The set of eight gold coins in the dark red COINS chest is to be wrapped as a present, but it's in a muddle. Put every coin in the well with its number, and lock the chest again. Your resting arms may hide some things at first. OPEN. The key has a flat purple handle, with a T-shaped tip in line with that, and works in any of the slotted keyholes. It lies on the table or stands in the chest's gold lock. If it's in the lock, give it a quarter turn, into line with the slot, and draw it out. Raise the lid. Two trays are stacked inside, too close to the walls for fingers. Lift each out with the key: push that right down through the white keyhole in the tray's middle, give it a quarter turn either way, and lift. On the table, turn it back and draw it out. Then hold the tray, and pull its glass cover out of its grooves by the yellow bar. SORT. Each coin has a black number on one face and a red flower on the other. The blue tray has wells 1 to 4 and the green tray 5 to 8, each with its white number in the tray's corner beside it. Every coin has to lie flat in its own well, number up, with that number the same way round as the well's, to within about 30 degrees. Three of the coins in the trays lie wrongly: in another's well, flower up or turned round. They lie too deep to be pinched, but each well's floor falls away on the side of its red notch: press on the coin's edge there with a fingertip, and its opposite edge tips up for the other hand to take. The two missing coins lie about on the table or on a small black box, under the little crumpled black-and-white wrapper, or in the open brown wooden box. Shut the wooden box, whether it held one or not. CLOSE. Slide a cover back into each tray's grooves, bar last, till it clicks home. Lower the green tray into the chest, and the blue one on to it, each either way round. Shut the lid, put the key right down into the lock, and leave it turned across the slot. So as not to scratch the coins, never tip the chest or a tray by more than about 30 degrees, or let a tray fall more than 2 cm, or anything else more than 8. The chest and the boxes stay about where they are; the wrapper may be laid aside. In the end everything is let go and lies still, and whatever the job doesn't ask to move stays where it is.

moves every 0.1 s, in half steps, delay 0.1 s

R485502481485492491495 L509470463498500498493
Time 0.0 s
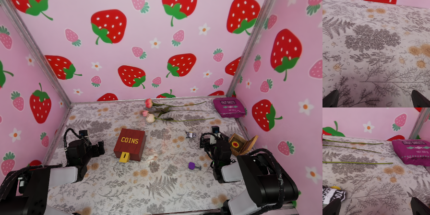C547 R571679367505526596599486498092 L412688358489550586599496515092

R471502462469484484495 L518438427498502498493
R458500447458474477493 L536414398487506485489
R450512440450468472495 L548416391474512474493
R449534434440464469492 L579458388455518464489
R452548426434460469495 L603490388441522457493
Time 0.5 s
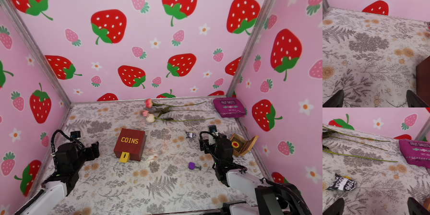C547 R564675358495544590595475517080 L420668342499552585599486510074

R452544422436456471493 L629514392437524455489
R452538420440454473495 L636520396437520453493
R448530418444450478492 L640516406441518455489
R448526416447448480495 L635506416447514456492
R448518416451444484493 L635504436451510456489
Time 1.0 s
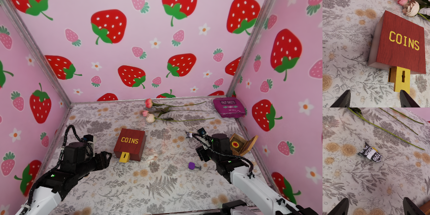C547 R557679348483569570584473547070 L445669327527572564594465500059

R448514416455442487495 L638504450453508454493
R446514416459440491492 L642512473453508454489
R446518416458438495495 L647512489456508452492
R454538424460436499492 L652506510462508449489
R461552435462434503495 L661498522468510445493
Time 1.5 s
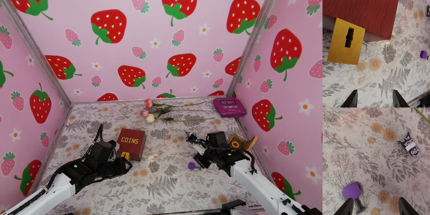C547 R548681336468584543561483577058 L472677319548580534584446508042

R472562452465434507492 L666490529474512442489
R481562466471434512495 L672486529475514440492
R485534481483450513500 L625476524484510453500
R483508487493466514500 L579464520495506465500
R483488489499478510500 L539456515504502476500
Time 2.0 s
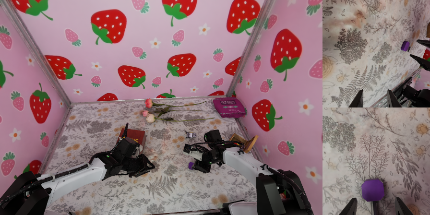C547 R546693330457589516534500594051 L495682321568571517569430516031

R489486491497488508500 L527462512505502484500
R493490489496492506500 L519470510505504488500
R495494488494496506500 L515472507505504490500
R495496488494498504500 L514478507505504492500
R497498490494498502500 L508486505
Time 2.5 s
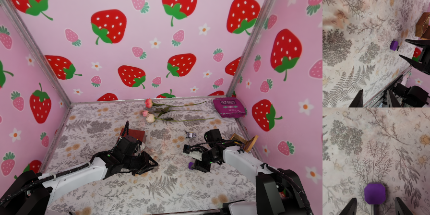C547 R545692330453587514529501596051 L498678323573566518565425514031

R498498494 L504494500
hold
hold
hold
hold
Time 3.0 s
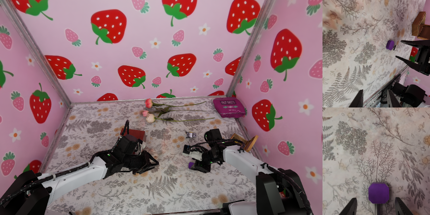C547 R545691329453587512529502596051 L499678323573566518564425514031

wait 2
R502504506
R503506510
R503516510
R503518512
R501522510
R502518506
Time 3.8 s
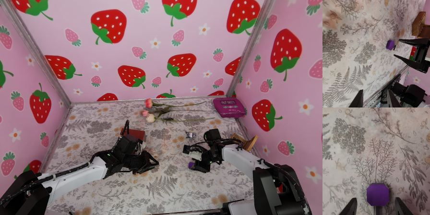C547 R545694330453588511529503596051 L499678323573566518564425514031

R502520500
R504522496
R504526496
R504528496
R502526496
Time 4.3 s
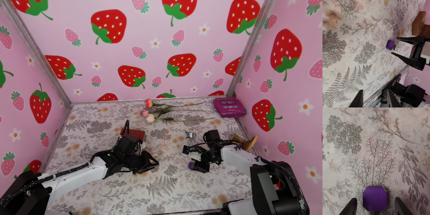C547 R545697331453588512529503596051 L499678323573566518564425513031

R502518496
R502512496
R502510496
R502510496
R502510494
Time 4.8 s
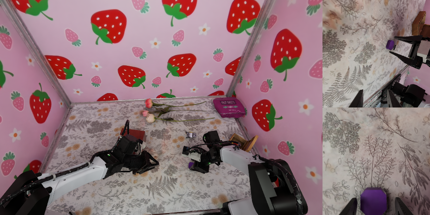C547 R545698331453587512529502596051 L499678323573566518564425513031

R502508494
R502504496
hold
hold
R500500500500500500460
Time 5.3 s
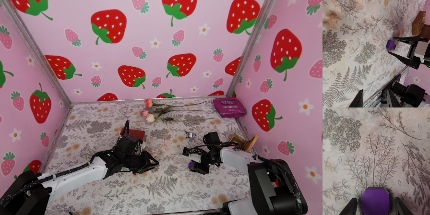C547 R545699330453587512529502596051 L499678323573566518564425513031

R500500500500500500460
R500500500500500500468
R500500500500500500468
R500500500500500500468
hold
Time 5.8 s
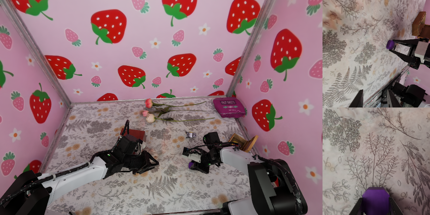C547 R545699330453587512529502596033 L499678323573566518564425513031

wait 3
R500486500
R500472500
R480448496499492508490
R458426497499484516490
R420434494500470532490
R393452482497460544490
R376472470494452554490
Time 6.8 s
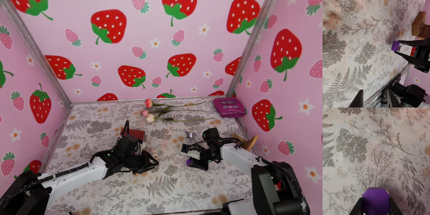C547 R538691330443582506519505598033 L499677323573566518564425513031

R372476474496452558490
R367464486505454567490
R364452492511456571490
R370430492513462571490
R378412491515468567490
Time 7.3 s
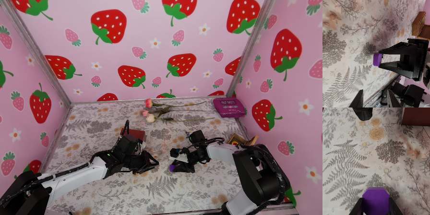C547 R516691324421559484488511599033 L499677323573566518564425513031

R414420497512478551490
R448440502506488533490
R473462506501494518490
R482474505499496512490
R484478503499498510490
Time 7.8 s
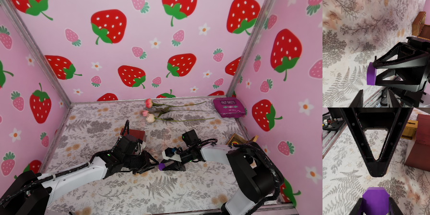C547 R507684323412544480479502598033 L499677323573566518564425513031

R486480503497498508490
R488484501
R492490501
R496496500
hold
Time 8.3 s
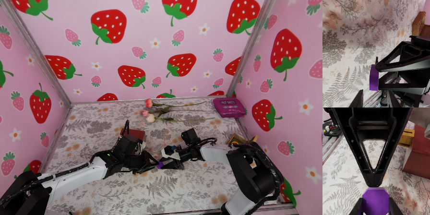C547 R505681324411541479478502598033 L499677323573566518564425513031

hold
hold
L506508502500500496500
L514516505501500492500
L521520510501500488500
L527520512501500488500
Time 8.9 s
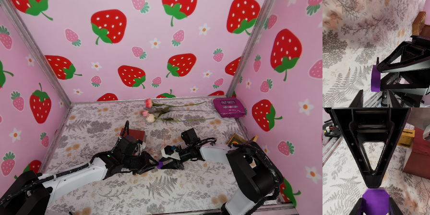C547 R505681324411541479478502598033 L499680323574564519563423513031

L527516512501500488500
L525512508501500490494
L525510508499500492494
L521508508498500494500
L519512508
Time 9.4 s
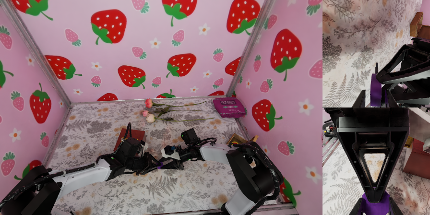C547 R505681324411541479478502598033 L502682324576562519561422512025

L521510510
L519510510
L515508509
L511502511
L511500511
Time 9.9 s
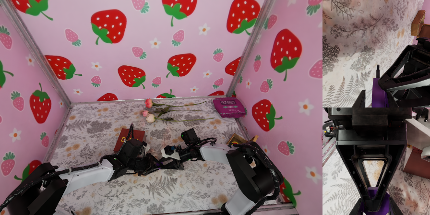C547 R505682324411541479478503598033 L504683324577562519560421512025

L509500511
L509502511
L507500509
L507496509
L506490506
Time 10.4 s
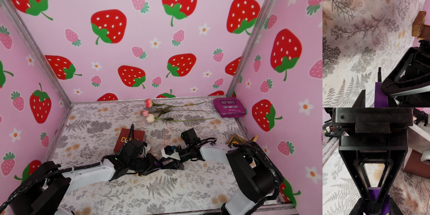C547 R505682324411541479478503598033 L505684324576562519560421513025

L506492506
L502496502
hold
hold
L500502498500500500475
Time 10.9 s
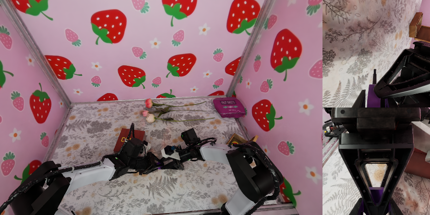C547 R505682324411541479478503598033 L505683325577561519559421513019

L500502498500500500475
L500498500500502498489
L500498500500500498490
L500498500500500498490
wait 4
R500500500502500500522
R500500500502500500522
R500500500502500500520
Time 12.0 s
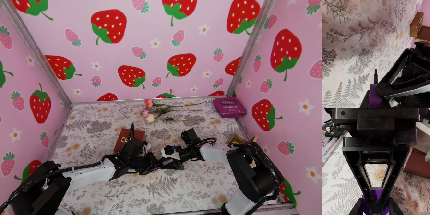C547 R505682323411541479478503597053 L506682325578559520558420512012

L498506496
L479496490
L461484487
L426456476497502510490
L396430474499504514490
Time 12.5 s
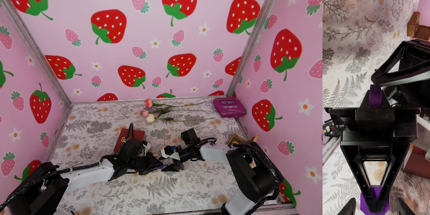C547 R505682324411541479478502598054 L503680324578559520558419513012

R477488492524504498500 L372432474500510532490
R451478484546508496500 L360448473496516550490
R431466479567510493494 L353474481493522564490
R424456494575516496494 L341498480489524569490
R425458514579522494493 L331516477486526573490
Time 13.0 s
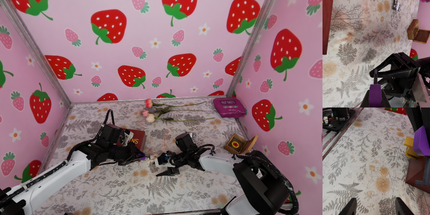C547 R496678316413548488474476593049 L479664329566571523572431506012

R426462518579526494500 L327524477482528577490
R426468526581528492494 L329524479480532577490
R423468536583528492500 L329516481480532575490
R421476556587528493494 L331510483478534573490
R418482572589528493500 L331508485477534570490
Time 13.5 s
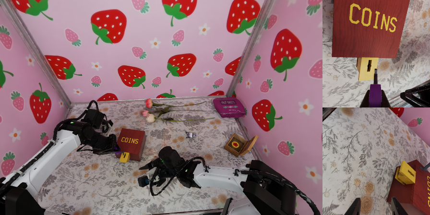C547 R480677312418554515473439574040 L449665335535592516593464499012

R421492584585526494495 L332504489475534570490
R425492587579522496500 L330502489473534570490
R446474574558518504500 L377500477474526552490
R466458554539514511500 L425500464475520536490
R479448537523510516500 L463498457478514520490
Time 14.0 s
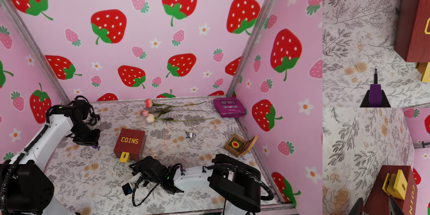C547 R470684322425553540469418549035 L425665341506599509599495487012

R482452527515508515500 L479496460481510515490
R482458521511506513500 L483496467483506511490
R483460519509506513500 L486496469483504509490
R485466513507504513500 L488498471485502507490
R491480507503502508500 L494500473488502505490
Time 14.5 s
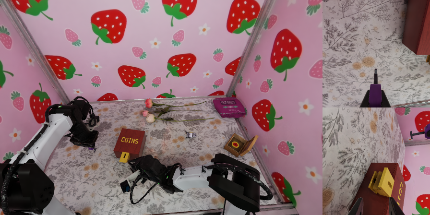C547 R468679325423546545475414544035 L423665338501600504599499483012

R498492502 L498500480490500503490
R500498500 L499500488
L500500494
hold
hold
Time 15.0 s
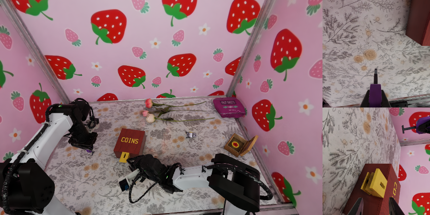C547 R468678325423545546476413544035 L422665335500600500599500483012

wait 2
R483510507
R469516516
R454524521
R452530522
R465526517
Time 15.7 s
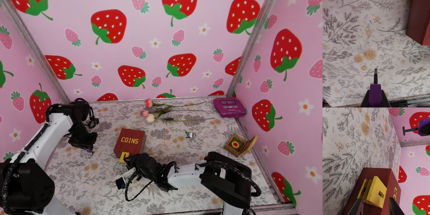C547 R461681328423545546476414544035 L422665335500600500599500483012

R477516514
R491502507498504502500
R496492506496506504500
R499474508487510507500
R501458508481512511500
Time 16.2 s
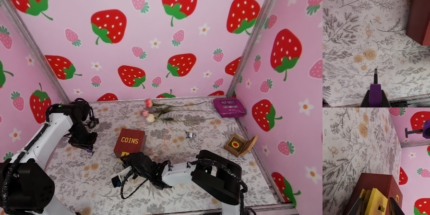C547 R458681329423544546478414545035 L422665335500600500599500483012

R505440514475516514500
R508418521471518518500
R510400531468520524500
R511394541466520525500
R514390557462524527500
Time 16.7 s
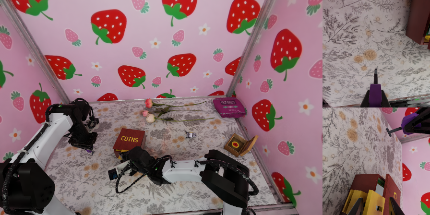C547 R458668332423545545490422562035 L422665336500600500599500483012

R519392568458526529500
R526394582454528529500
R531398589448528530500
R536408601443528532500
R540420611439528533500
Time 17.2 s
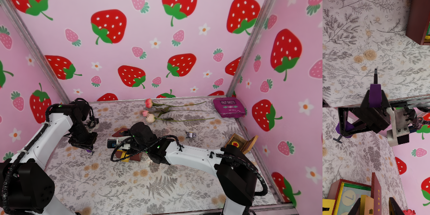C547 R461645351423541549518441578035 L422665336500600500599500483012

R539450621433530541500
R532480627426528545500
R530510629418530552500
R530524633411532557500
R528540629407532561500
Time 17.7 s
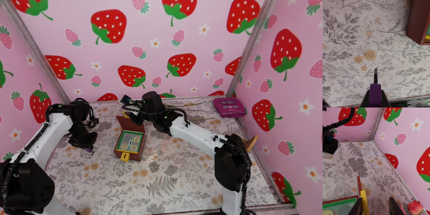C547 R467637379421535551549486586035 L422665336500600500599500483012

R527546624407530563500
R522554612409528563500
R518556604413526564500
R515556589421524558500
R514556579428522553500
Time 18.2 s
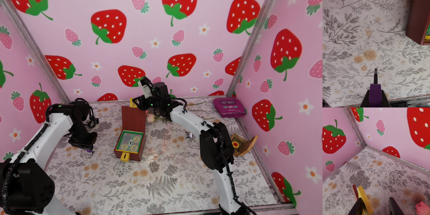C547 R471647401419532550559547566035 L422665336500600500599500483012

R513554567436518547500
R512552559443516542500
R510552551449516536500
R511550545453514533500
R510534531468510524500
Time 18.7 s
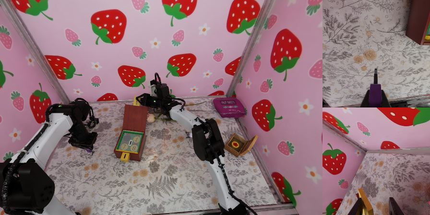C547 R472657411419531549552577538035 L422665336500600500599500483012

R509520519481506515500
R505508508491502509500
R502504504496500506500
R502506504
R504508504
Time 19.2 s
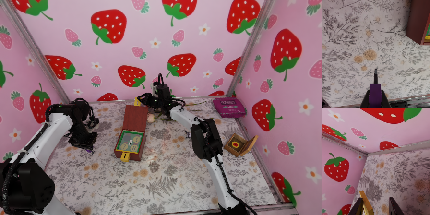C547 R473658412418529550549581532035 L422665336500600500599500483012

R504508504
R504510504
R504508502
R502504502
hold
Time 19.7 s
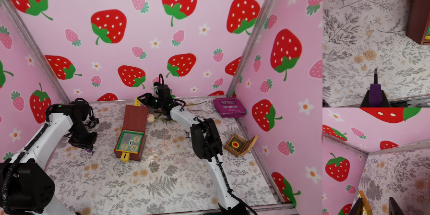C547 R473658413418529549548582532035 L422665336500600500599500483012

hold
R525494486
R550486470
R574478455
R560456456
R554428454512496499500
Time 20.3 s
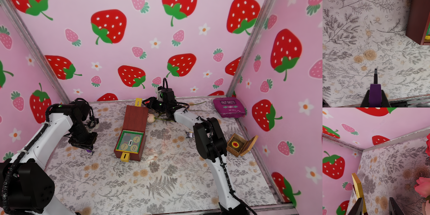C547 R482665409420535548551583525035 L422665336500600500599500483012

R552424444514496495500
R561440430511494489500
R550452444509496491500
R553470442505496484500 L515506509
R553492432500496476500 L531512516
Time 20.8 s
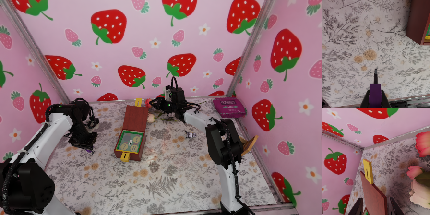C547 R493657400421536549554579529035 L423665336500600500599500483012

R562508419494496467500 L546518526
R551500434496498474500 L538518525
R557500434496498472500 L542510533
R564510429494498467500 L545500540504496498490
R573520417493500463500 L557496544506496498490
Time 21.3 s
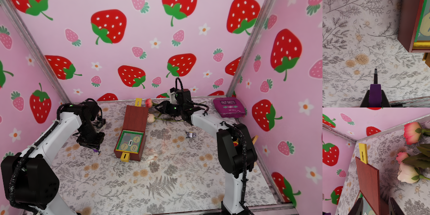C547 R501657391425547547563572528035 L430668339500600499598500482012

R561514430494500469500 L548498532
R562514429494498467500 L546500530
R564518427493498465500 L548498532
R575526413489498463500 L557498538
R564520427490498469500 L546500526
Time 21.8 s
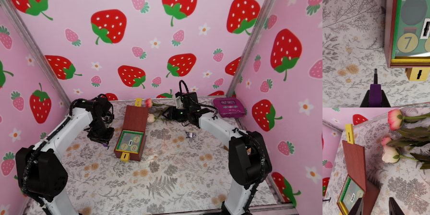C547 R512659380434560545574562526035 L441667346500600502598500482012

R564520425490498467494 L546500522
R566526421489498465494 L546500522496496500490
R575532407487496461500 L558498529
R566526421488496469500 L547502520
R568524421488496467500 L545504517494496502490
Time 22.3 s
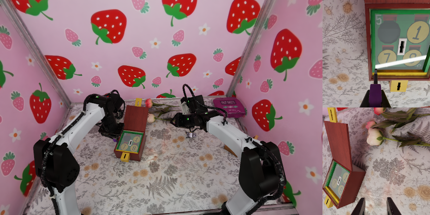C547 R523661369445572542584549525030 L452668353500600503598500482012

R571528417487496465500 L547504518494494502490
R577532406485496463500 L556504524496496500490
R565528417486496469500 L545506515
R567528417486496467500 L530524506494498502490
R569530413485496465500 L518540501494496502490
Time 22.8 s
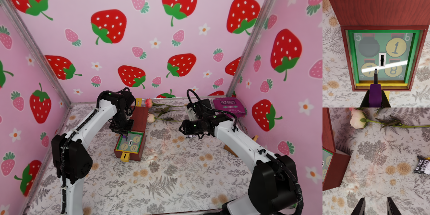C547 R533663359457582539590536524030 L460669357500600502599500483012

R580534404483496461500 L516556503496496502490
R569528415484496467500 L516554503
R571530413483496467495 L514538505
R573532409481496466495 L511520509
R578536402479496462500 L508512507
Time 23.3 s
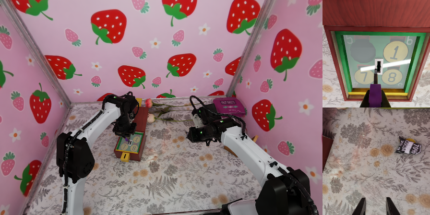C547 R543665349469588535594523523025 L461675357500600501599501484012

R567530411480496468500 L506512502
R560528418482494471500 L506512500
R556528424482494473500 L504512498
R554528426482496475500 L504512498
R547524431484496477500 L504510498
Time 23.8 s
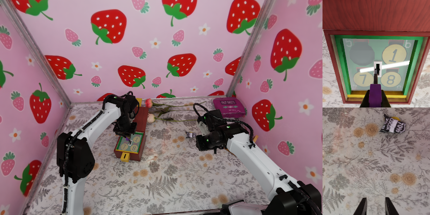C547 R552667340482593531597511524025 L462676357500600501599501484012

R543524437484496479500 L502506498
R536522443485496481500
R534522444485496483500
R532520446485496485500
R532520446485498485500
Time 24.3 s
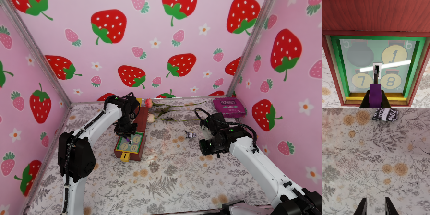C547 R556668336487595529597506524025 L462676357499600501599501484012

R530520446485498485500
R526520450485498487500
R524518454487498489500
R519518459487498489500
R517516459487498491500
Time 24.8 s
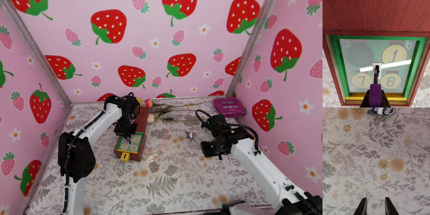C547 R557668334490595528597504524025 L462676357499600500599501484012

R517516461487498491500
R515516461487496491500
R513514467488498493500
R510510477492498495500
R505504486
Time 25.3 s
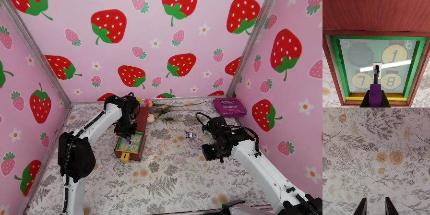C547 R559670330493597523597501525025 L462676357499600500599501484012

R502502494
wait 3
L502498500
L504498500
L504500500
L504502500
L504506500
L502508502
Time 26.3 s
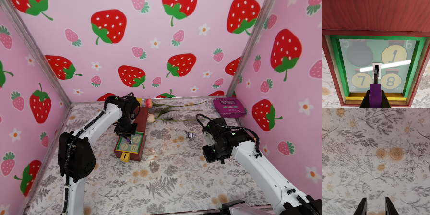C547 R559670329493597522597501525025 L462677357499600500599501484012

L504512502
L504514502
L504514502
L504514504
L504514504
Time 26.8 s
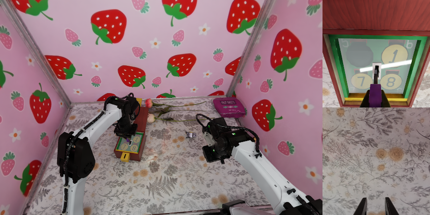C547 R559670329493597523597501525025 L462677357500600501599501484012

L504514504
L504514504
L504514504
L504514504
L504512504
L504512504
L504512504
L504512504
L504512504
L504512504
L504498504
L504484502
L504484504
L504484502
L500490498
L498496496
L498496496
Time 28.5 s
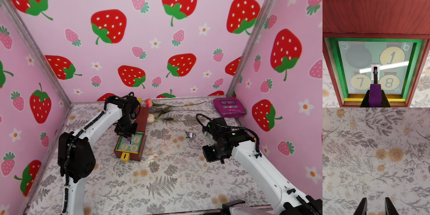C547 R559670330493597523597501525025 L463676357500600501599500484012

L498496496
L498496496
L498496496
L498496496
L498496498
L500496500
L500494502
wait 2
